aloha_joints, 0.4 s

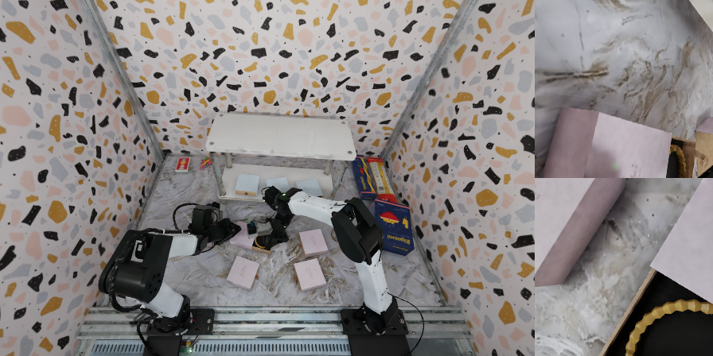R joints 41 125 90 -54 -31 -60, 250 34 38, -32 39 -86, 94 26 -23, 16. L joints -11 90 27 17 34 -40, 308 148 49, 46 -67 -59, 5 -64 76, 4. Camera -117 52 870, 64 -2 -77, -1 -100 2
[-0.186, 1.569, 0.469, 0.290, 0.599, -0.697, 0.05, 0.724, 2.177, 1.569, -0.948, -0.536, -1.052, 0.17]

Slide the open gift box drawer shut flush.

[-0.192, 1.587, 0.452, 0.223, 0.555, -0.703, 0.05, 0.686, 2.036, 1.451, -0.848, -0.519, -0.972, 0.21]
